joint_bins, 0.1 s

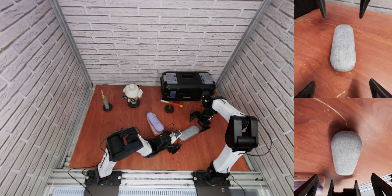R joints -1 103 76 -70 -15 57, 297 -265 87, -14 26 -95, -86 -51 -2, 88. L joints -65 116 45 43 -6 -2, 220 -130 45, 46 -76 -46, -85 -52 0, 87. Camera -116 73 900, 62 -1 -78, 1 -100 2

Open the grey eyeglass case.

128 128 128 128 128 128 239 128 128 128 128 127 128 238
